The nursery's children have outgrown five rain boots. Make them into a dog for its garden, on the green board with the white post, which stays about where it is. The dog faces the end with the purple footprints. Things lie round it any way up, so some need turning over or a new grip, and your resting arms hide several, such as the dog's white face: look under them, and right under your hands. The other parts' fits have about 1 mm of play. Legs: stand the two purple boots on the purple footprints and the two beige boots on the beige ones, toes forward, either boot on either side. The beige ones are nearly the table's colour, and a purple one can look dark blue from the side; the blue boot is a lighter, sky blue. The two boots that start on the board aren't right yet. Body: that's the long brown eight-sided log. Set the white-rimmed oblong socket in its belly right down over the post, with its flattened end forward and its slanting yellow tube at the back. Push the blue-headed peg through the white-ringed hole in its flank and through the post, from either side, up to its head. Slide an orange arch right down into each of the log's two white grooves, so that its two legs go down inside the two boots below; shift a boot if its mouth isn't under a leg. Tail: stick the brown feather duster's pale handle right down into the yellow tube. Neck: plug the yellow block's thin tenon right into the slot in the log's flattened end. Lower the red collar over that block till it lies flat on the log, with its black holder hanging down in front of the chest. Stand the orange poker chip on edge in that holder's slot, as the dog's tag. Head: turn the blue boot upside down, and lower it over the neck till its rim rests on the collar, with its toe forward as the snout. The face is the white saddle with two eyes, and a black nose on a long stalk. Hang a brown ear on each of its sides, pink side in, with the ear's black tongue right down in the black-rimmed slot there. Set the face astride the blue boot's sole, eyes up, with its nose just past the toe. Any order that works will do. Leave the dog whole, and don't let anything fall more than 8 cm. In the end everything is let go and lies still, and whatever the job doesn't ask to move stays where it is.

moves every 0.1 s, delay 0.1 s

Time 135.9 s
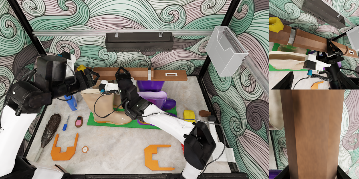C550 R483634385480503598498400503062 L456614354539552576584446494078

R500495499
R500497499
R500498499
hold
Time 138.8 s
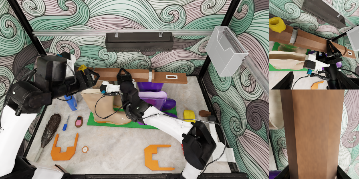C550 R484636385481500598501400500062 L456614354539553576584446494078

R499522500
R499525500497500498490
R499528501496500498490
R499531501495500497490
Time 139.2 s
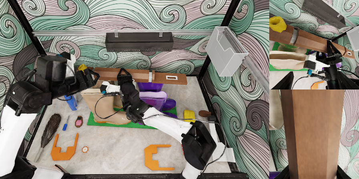C550 R484636385481496598503400497062 L456614354539553576584446494078

R498534501495500496490
R498537502494500496490
R498531502495500497490
R498529502496501498490
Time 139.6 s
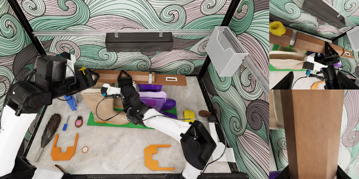C550 R484639385480497598502400498062 L456614354539553576584446494078

R498531502496501498490
R498531502495501497490
R498531502494501496490
R498531503494501496490
